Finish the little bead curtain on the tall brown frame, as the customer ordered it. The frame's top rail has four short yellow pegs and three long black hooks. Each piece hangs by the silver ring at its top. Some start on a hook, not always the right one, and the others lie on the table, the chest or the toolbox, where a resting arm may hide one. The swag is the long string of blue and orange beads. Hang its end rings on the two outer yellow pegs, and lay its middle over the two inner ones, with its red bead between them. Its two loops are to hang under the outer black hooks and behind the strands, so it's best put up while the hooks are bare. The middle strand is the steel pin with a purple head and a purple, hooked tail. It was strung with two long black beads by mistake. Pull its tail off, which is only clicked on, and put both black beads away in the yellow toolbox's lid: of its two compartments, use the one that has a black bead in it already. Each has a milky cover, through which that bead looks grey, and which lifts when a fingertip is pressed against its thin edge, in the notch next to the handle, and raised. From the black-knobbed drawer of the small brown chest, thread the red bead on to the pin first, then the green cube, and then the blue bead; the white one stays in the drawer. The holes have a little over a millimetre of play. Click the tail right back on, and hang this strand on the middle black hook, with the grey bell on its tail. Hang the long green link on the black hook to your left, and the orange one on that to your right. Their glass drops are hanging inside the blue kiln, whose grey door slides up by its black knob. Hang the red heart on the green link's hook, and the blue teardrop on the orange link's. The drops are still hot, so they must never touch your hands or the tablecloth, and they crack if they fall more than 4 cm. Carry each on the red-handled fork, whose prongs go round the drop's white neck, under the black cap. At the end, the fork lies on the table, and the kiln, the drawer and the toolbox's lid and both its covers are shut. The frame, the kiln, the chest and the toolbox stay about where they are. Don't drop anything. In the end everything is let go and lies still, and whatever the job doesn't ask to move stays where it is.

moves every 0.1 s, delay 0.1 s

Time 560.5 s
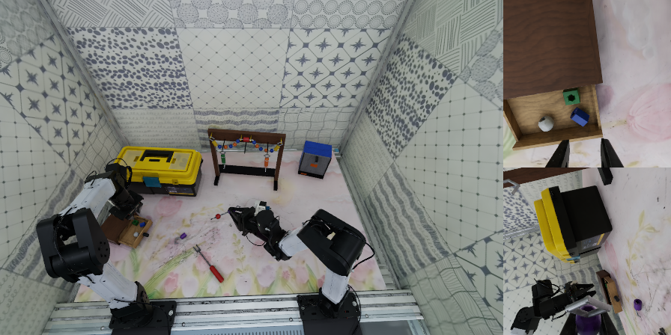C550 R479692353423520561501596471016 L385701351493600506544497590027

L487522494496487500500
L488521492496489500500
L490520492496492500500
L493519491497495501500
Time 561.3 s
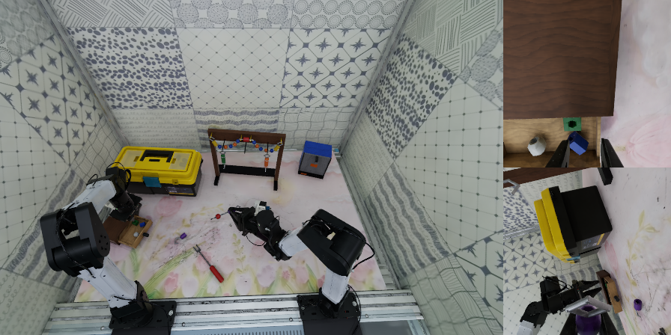C550 R479692353423520561501596471016 L381708353492600506531497595027

L496514490496498500500
L497512490496499500500
L497511489496499500500
L497510489496499500500
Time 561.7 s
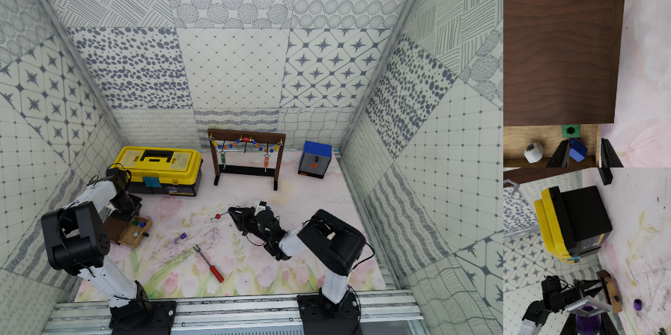C550 R479692353423520561501596471016 L381709353492600506531497595027

L498510489496499500500
L498508490496499500500
L498505494
L499502497
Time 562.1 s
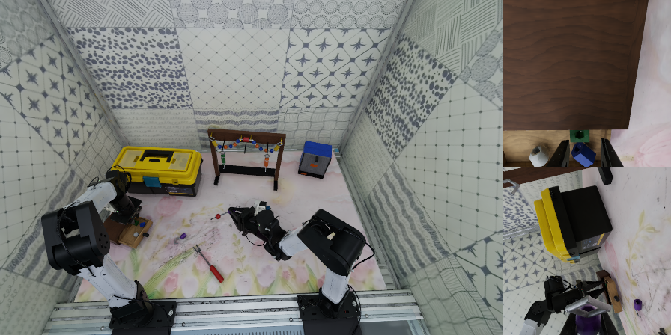C550 R479692353423520561501596471016 L380711351493600503530499595026

L499501498
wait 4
L501502499
L501504498
L501506499
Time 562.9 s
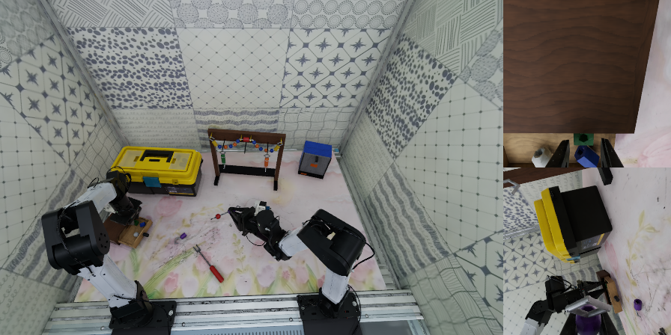C550 R479692353423520561501596471016 L380712350492600502529500596026

L500506501
L499507503
L499507504
L498508504
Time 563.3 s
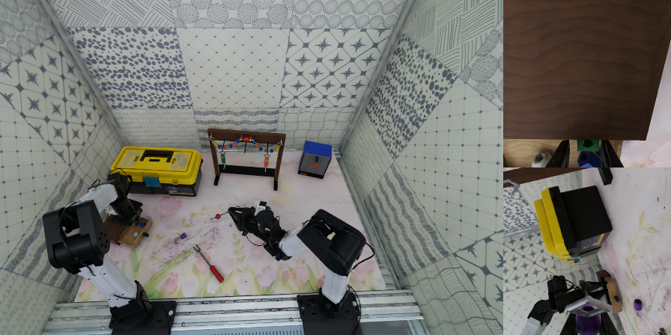C550 R479692353423520561501596471016 L380714349493600501529501596026

L498508504
L498508503
L499505503
L499502504
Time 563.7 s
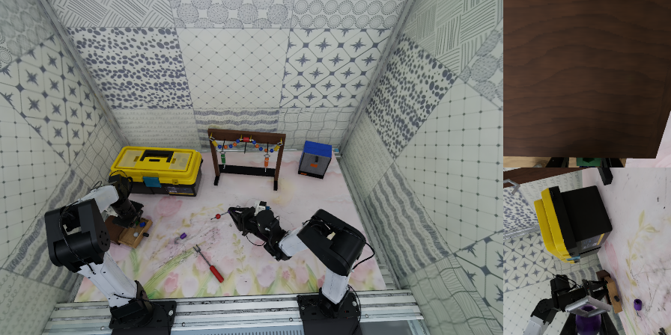C550 R479692353423520561501596471016 L380717349493600501529501596026

L499500504
L499500504
L499500503
L499500503
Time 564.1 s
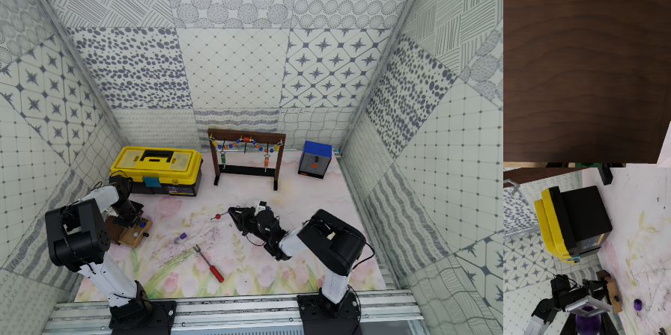C550 R479692353423520561501596471016 L380717349493600501529501596026

L499499502
hold
L500499501500501500493
L500499501500501500493
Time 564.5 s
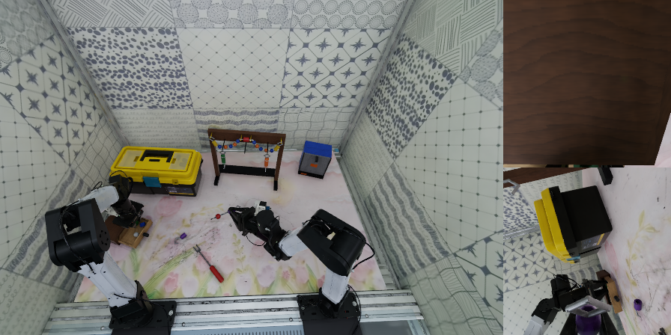C550 R479692353423520561501596471016 L380717349492600502529500596025

L500499501500501500486
L500499501500501500488
L500499501500500500490
L500499501500500500493
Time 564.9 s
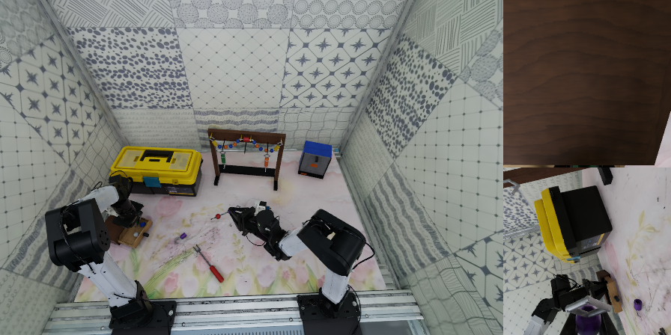C550 R479692353423520561501596471016 L380717349492600502530501595017

L500499501500500500493
hold
hold
hold
hold
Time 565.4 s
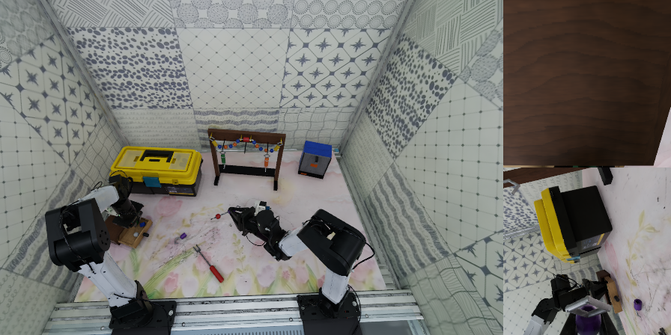C550 R479692353423520561501596471016 L380717350492600502530500595017

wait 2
R509500507 L500495500
R518500515500501500490 L500490500
R525500521 L501483500
R527501521501501499490 L501477499
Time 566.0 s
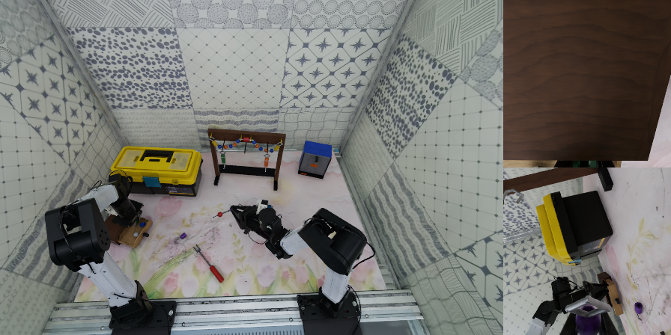C550 R482692357424520562500595470016 L380716350493600502530501595017

R515500510 L506475498503503500490
R505500501 L512474498507506501490
R499501496500497499490 L520476498512511501490
R498501496 L526481497515515501490
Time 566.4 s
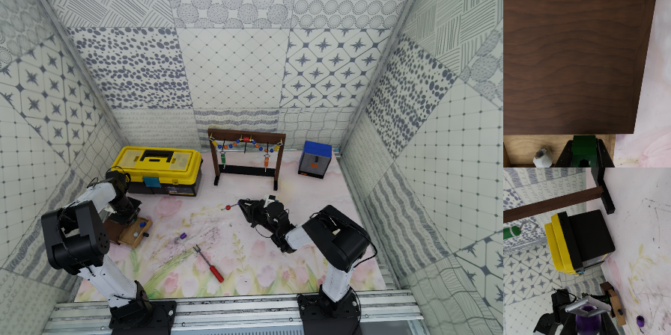C550 R489692362426520564500596471016 L380710350492600504532499595017

R499501497 L531488499518519501490
R499501497 L531490503520520501490
R499501498 L530489507522520501490
R500501498 L530488510523520501490
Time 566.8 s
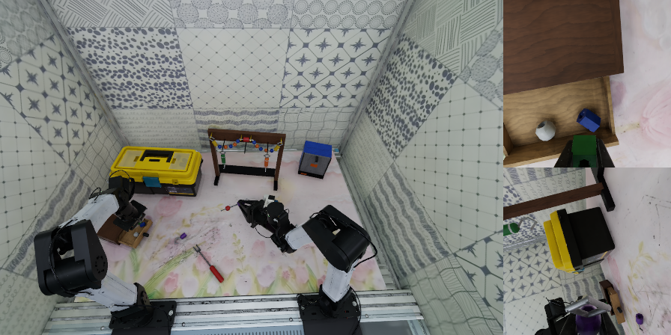C550 R488692362425519563500596471016 L388707346492598517547489588017

L530487512524520501490
L531487512524520501490
R500502499 L531486512524521501490
R500503499 L531485511524521501490
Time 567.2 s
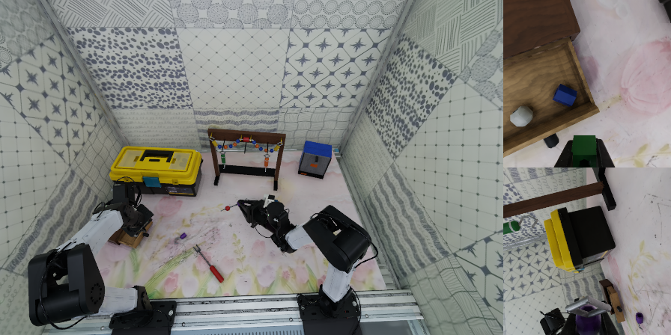C550 R488692361425519563500596471016 L397706346494594535562476575017

R500502499 L531484511524521501490
L531484511524521501490
L532483511525521500490
L533483510525521500490
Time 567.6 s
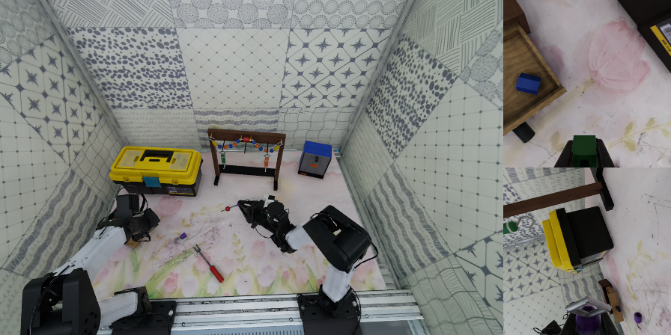C550 R488692361425520563501596470016 L405704345500586551575466557017

L533482510525521500490
L534480510526522500490
L534479510526522501490
L535479508526522501490
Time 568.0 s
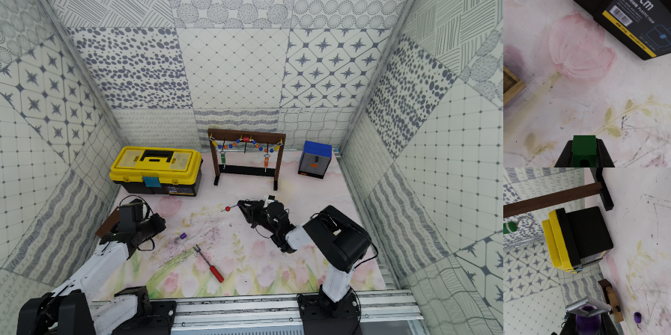C550 R488692361425520563501596470016 L413703345510577563584460536017

L535478508527522500490
L535477508527522500490
L535476507527522500490
L536474507528522500490
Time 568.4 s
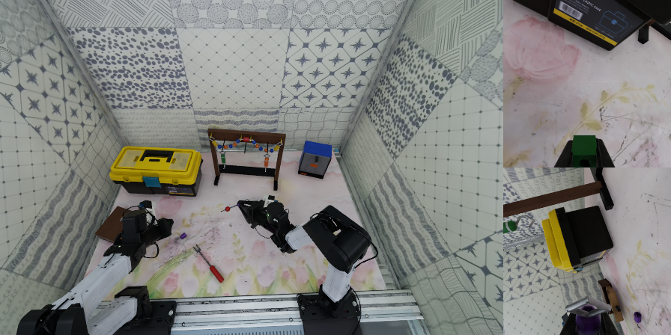C550 R488692361425520563501596470016 L421702345521566572589457513017

L536472506528522500490
L536472505529522500490
L536470504529523500490
L536472502529523499490
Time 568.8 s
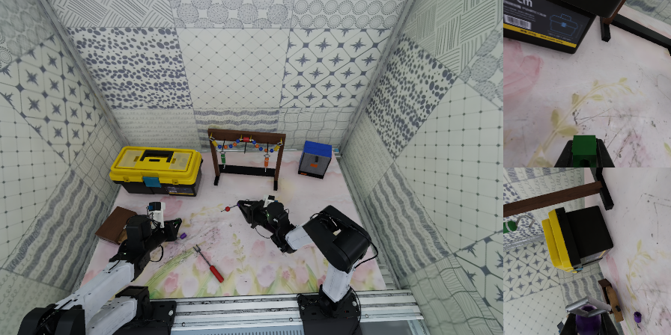C550 R488692361425520563501596470016 L430700345534553577590459489017

L537472501529523499490
L537471499529523499490
L537468499530523499490
L537466498531523499490
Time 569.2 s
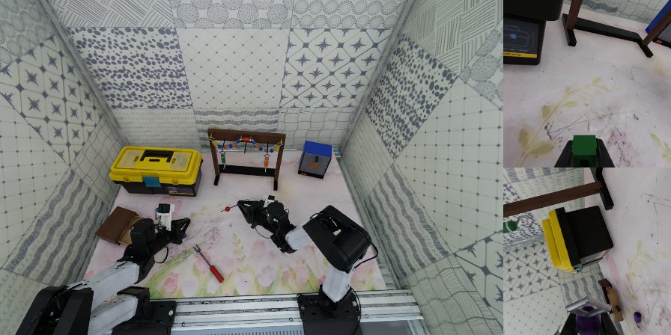C550 R488692361425520563501596470016 L439699346548542577586463466017

L537466496531523499490
L536466494531523499490
L536464493532524499490
L536465492532524498490
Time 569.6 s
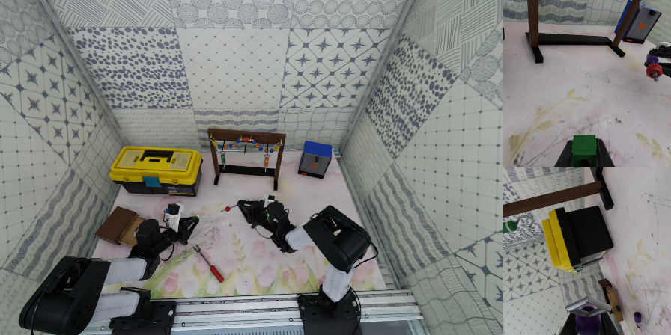C550 R488692361425520563501596470016 L448697346562530573578472444017

L536465491532524498490
L534464493531522497490
L527462495528517497490
L523464496524515497490
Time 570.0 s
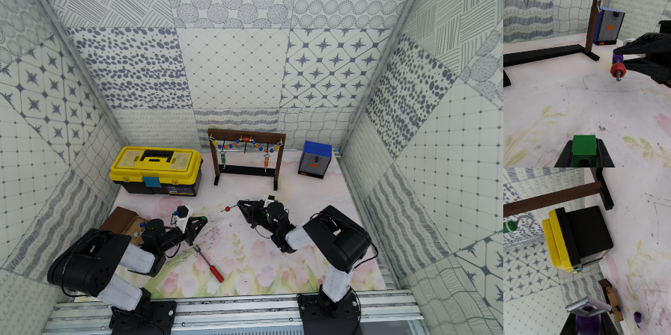C550 R488692361425520563501596470016 L457696346575520564566483427017

L521470495520513497490
L519476495516512497490
L517482495513510498490
L515483495511508498490
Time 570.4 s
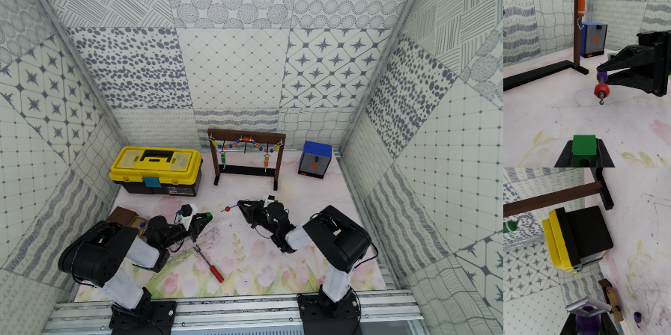C550 R488692361425520563501596470016 L461692347580512559560492420017

L515483496510508497490
L514485496509507497490
L513486497508507497490
L510485495508506498490
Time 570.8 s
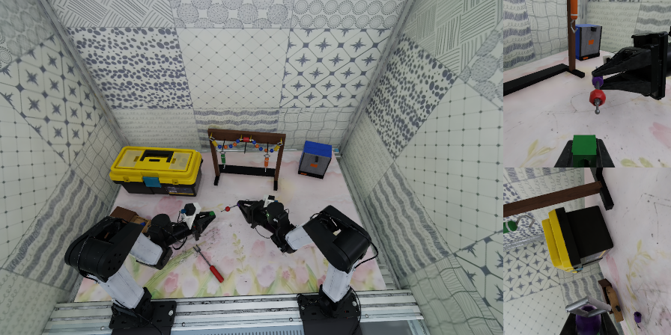C550 R488692361425520563501596470016 L464692348582511556557494418017

L508484494508505498490
L506486493507505498490
L506486492507505498490
L506486493507505498490
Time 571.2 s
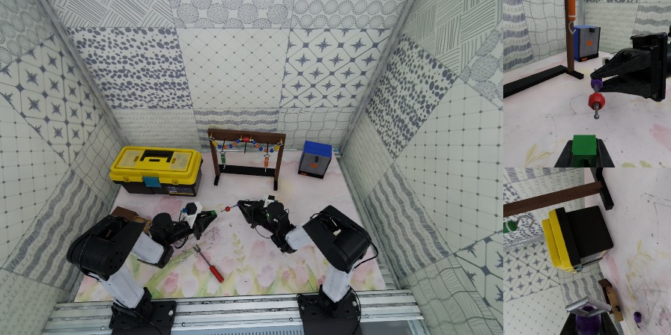C550 R488692361425520563501596470016 L465692349583510555556494417017

L505486493507505498490
L505486494506504498490
L503488496506503498490
L502491497504501498490
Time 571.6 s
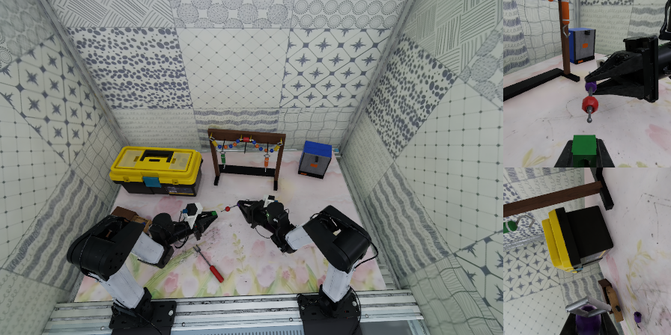C550 R488692361425520563501596470016 L466690347584508553553496415017

L500495499
hold
hold
L499503499
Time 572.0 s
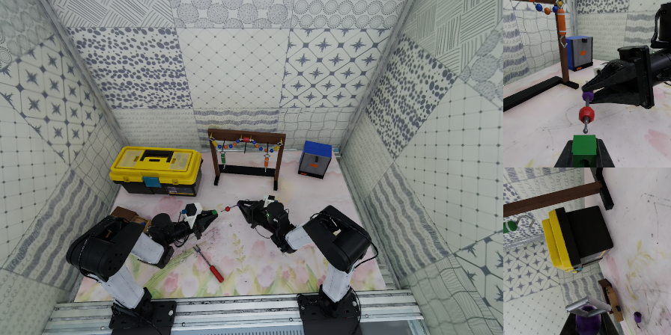C550 R488692361425520563501596470016 L467688347585505552552500415017

L499503499
L499503499
L499502500
hold
hold
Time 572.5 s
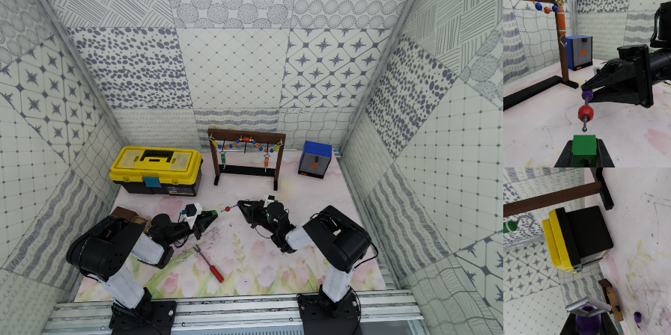C550 R488692361425520563501596470016 L467688347585505552552499415017

L501502502
L503502503499501500490
L505502504
L506503505
L507503506
L507505507499501500490
L506505508
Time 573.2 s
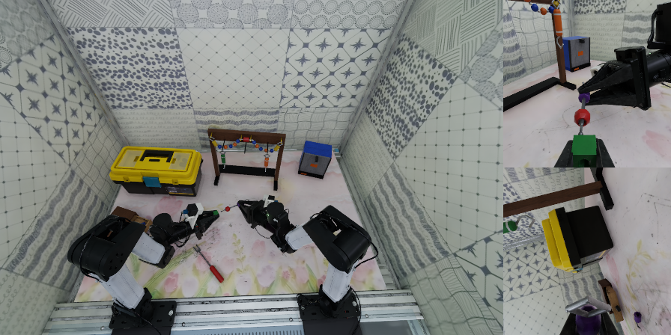C550 R488692361425520563501596470016 L468688347586505551551499414017

L506505508
L506503507500501500490
L506502507
L505502507
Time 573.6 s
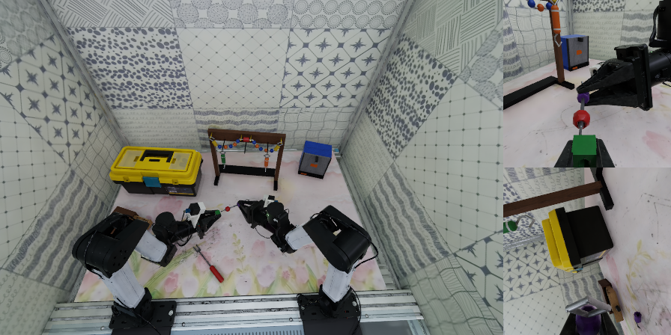C550 R488692361425520563501596470016 L470689348587505550550498413017

L505503507
L505504506500501500490
L506503507
L505502506
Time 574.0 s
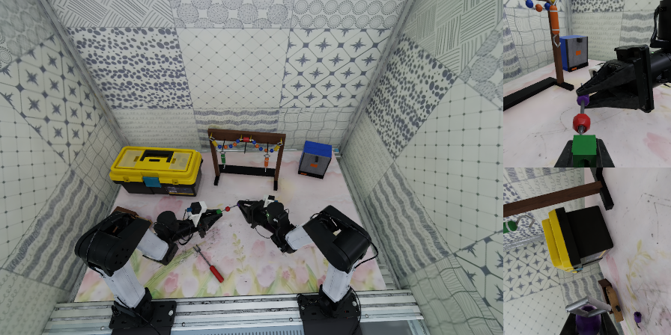C550 R488692361425520563501596470016 L471689349587505549549499413017

L504502505
L503502505
L503502505
L503502505
L503502505
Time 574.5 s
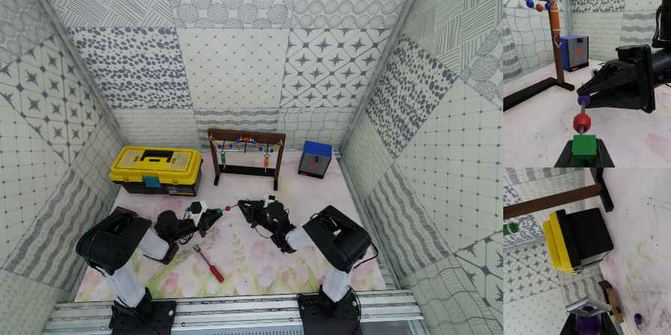C550 R488692361426520564501596471016 L471689349587505549549499413017

L503502503
R498500498 L502502502
R497500497
R497500497
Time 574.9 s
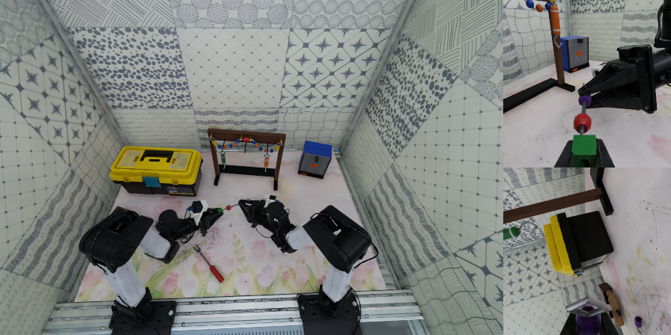C550 R489692362427521565501596471016 L472689350587504549549499413017

R496499497
R496499497
R496499497
R496499497 L496500500499499501490
R496499497 L492500500499498501490
R496499497 L492500500
R496499497 L489500499
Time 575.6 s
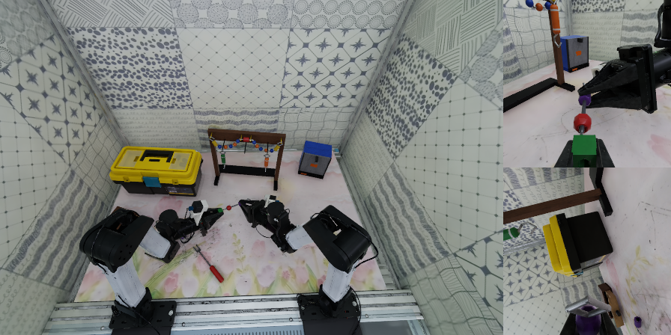C550 R489693362427521565501595470016 L472689350587505549549499413017

R497499497 L488499497499497501490
R497499498 L488499497499497501490
R499499499 L488499497500497501490
R503500504 L487497499501496500490
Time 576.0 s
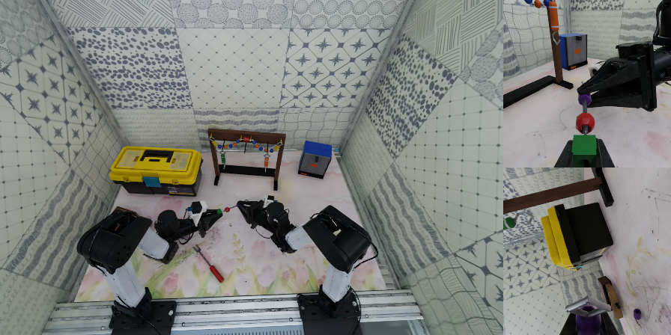C550 R487692360423520561501595470016 L471690349588506548548498412017

R506501506501504499490 L489498501501496500490
R506501507501505499490 L492498501501496500490
R507501507501505499490 L492498502501496500490
R506501507501505499490 L492498502501496500490
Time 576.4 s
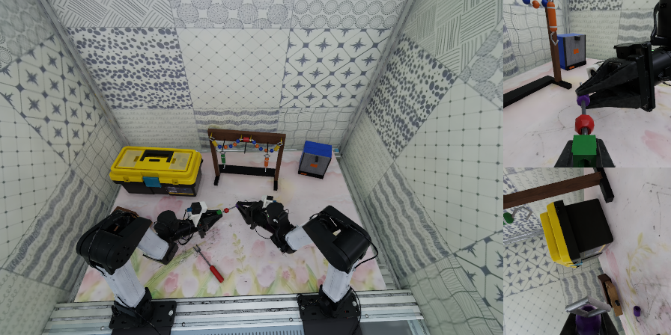C550 R487692360422520560501595470016 L471690348588506548548498412017

R506501507501504499490 L492498502501496500490
R506501506500504499490 L492498502501496500490
R505501505500503499490 L492498502501496500490
R504501505500503500490 L493498501501497500490
R503501503 L494498501
R502501502 L496498501
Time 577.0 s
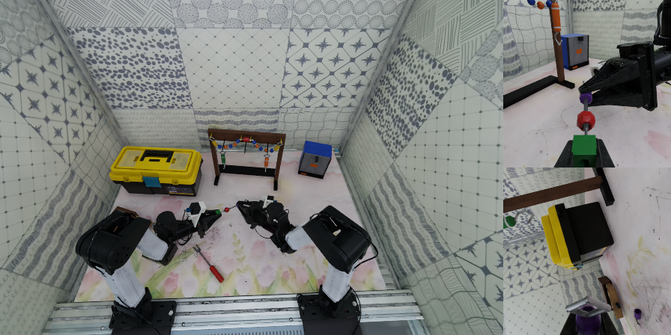C550 R487692360424519561501596471016 L469690349586506550550498414017

R501502501 L500498499
R501503500 L502498498
R501503500 L502499498
R500503500 L502499498
R500503500 L502500498
R500503500 L502500498
R500503500 L502500498
R500503500 L502500498
L501500498
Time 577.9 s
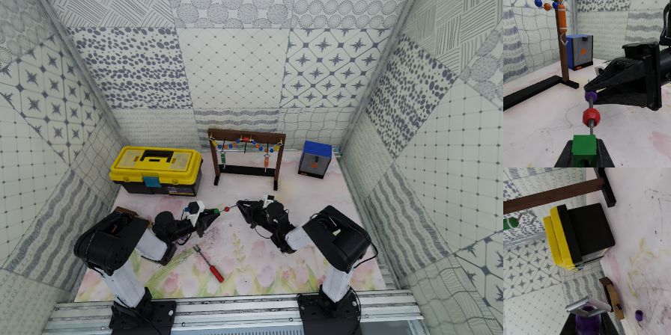C550 R487692360424519562501596471016 L468689349585505552552498414017

hold
hold
hold
hold
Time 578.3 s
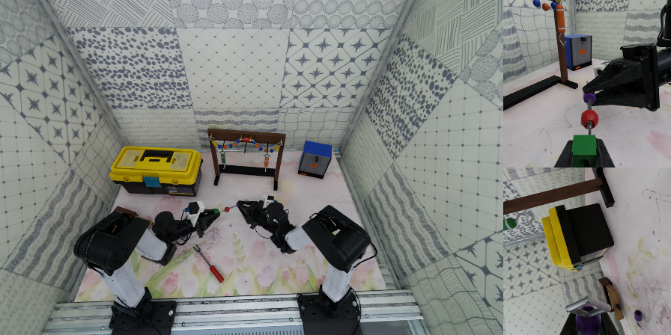C550 R487692360424520562501596471016 L469689349586505551551498414017

L500500499
L501500498
L501500497
L500499497500500500490
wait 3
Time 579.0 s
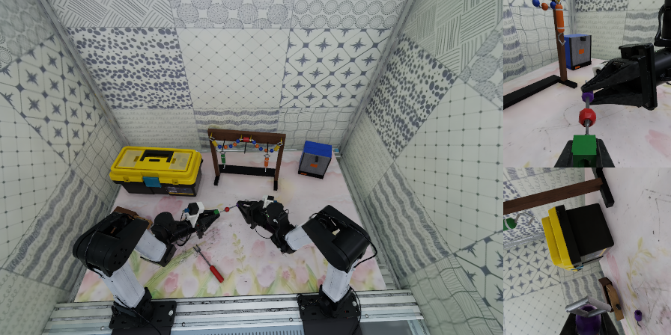C550 R487692360424520562501596470016 L468689348586505551551498414017

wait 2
L499501500
L496501500499499501490
L495501499
L495501498
L496502498499499501490
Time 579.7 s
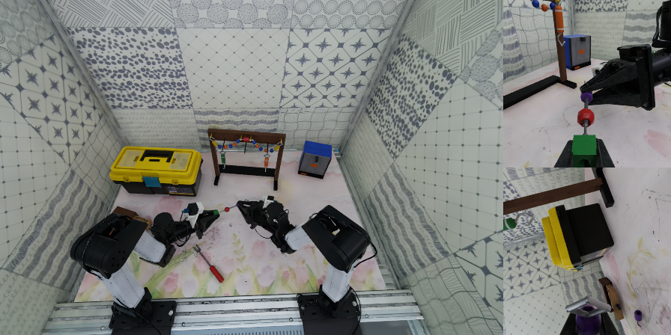C550 R487692360424520562501596470016 L468688347586505551551498414017

L495503498
L494502499499498501490
L493502500
L493502501
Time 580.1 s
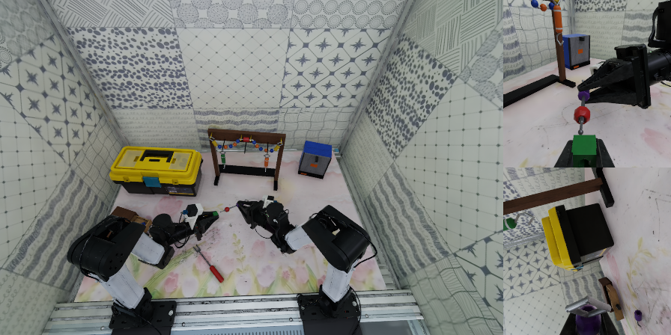C550 R487692360424520562501596470016 L468688346586506551551498414017

L492502501499497500490
L494502501
L495501502
L496499504
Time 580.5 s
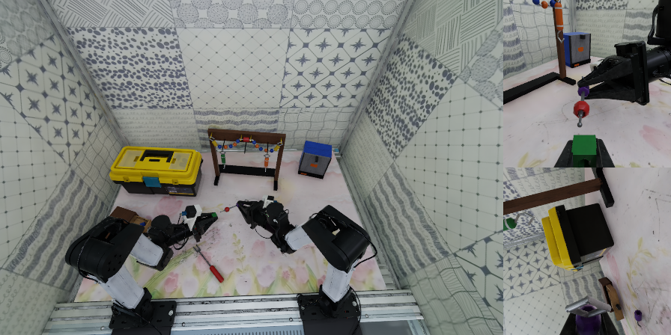C550 R487692360424520562501596470016 L467689345585507552552497415017

L496499504
L496499504
L496499504
L497499504
L498499503
L499500502
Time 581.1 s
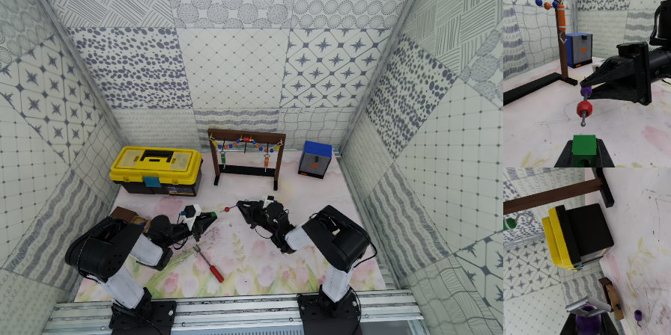C550 R487692360424520562501596470016 L466689346585506552553498415017

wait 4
L503501500500501500490
L505501501
L507501502500502500490
L508502503
L509502504500503500490
L509503503
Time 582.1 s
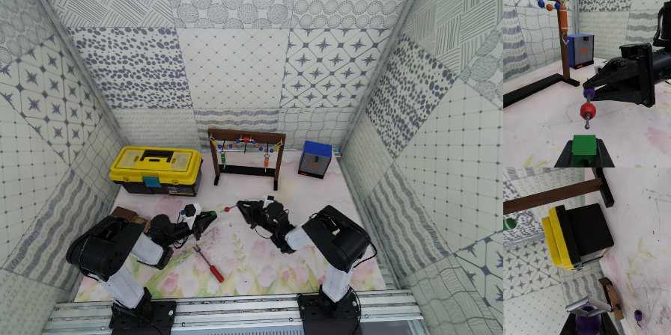C550 R487692360424520562501596470016 L466689347585506553553498415017

L510502502500503500490
L510502501500503500490
L509501501
L507501500
